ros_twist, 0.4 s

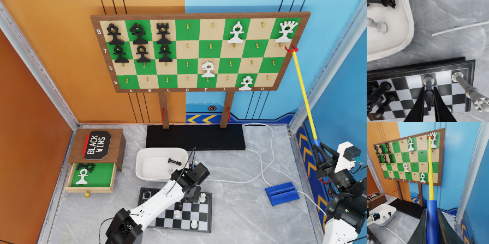R 400 -439 419, 93 36 4, 36 -93 0, 18. L 349 -22 77, 16 -3 -99, -23 -97 -1, 17. Camera 4 -18 1129, 57 1 -82, 1 -100 -1

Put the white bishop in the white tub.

right_twist: {linear: {x: 0.000, y: 0.000, z: 0.000}, angular: {x: 0.00, y: 0.00, z: 0.00}}
right_gripper: {position: 0.000}
left_twist: {linear: {x: -0.001, y: -0.001, z: 0.005}, angular: {x: -0.01, y: -0.01, z: 0.00}}
left_gripper: {position: 0.013}
